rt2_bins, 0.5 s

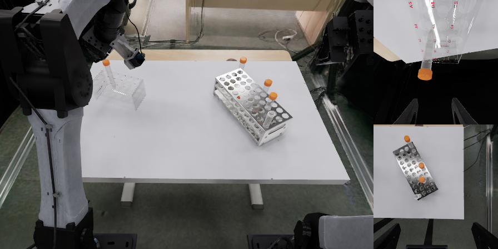R 279 -273 314, 46 2 -89, 2 -100 -1, 95. L 488 268 165, 23 48 -85, -93 35 -6, 46. Camera -56 16 567, 59 0 -81, 0 -100 1

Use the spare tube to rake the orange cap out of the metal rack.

0 128 128 128 128 128 128 0 135 126 121 133 133 117 134
